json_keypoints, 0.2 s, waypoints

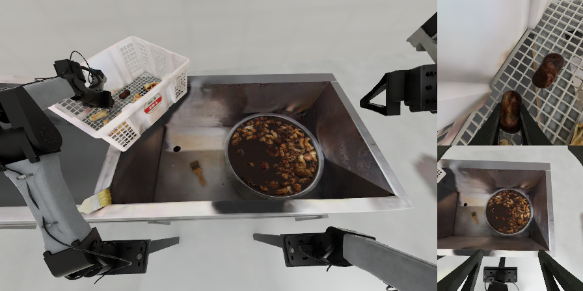R 271 -347 330, 50 -2 -87, 1 -100 3, 90. L 580 470 11, 53 7 -84, 0 -100 -9, 27. Camera 59 -2 564, 47 -3 -88, -3 -100 1
{"right": {"points": [210.7, -344.6, 434.2, 270.4, -292.2, 328.9, 271.3, -401.9, 331.9]}, "left": {"points": [516.1, 461.0, 112.0, 579.9, 446.1, 8.7, 579.9, 493.2, 12.7]}}

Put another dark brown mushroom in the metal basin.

{"right": {"points": [210.7, -344.6, 434.4, 270.5, -292.2, 329.1, 271.4, -401.9, 332.2]}, "left": {"points": [514.9, 459.6, 111.9, 578.7, 447.2, 8.9, 578.8, 489.1, 12.5]}}
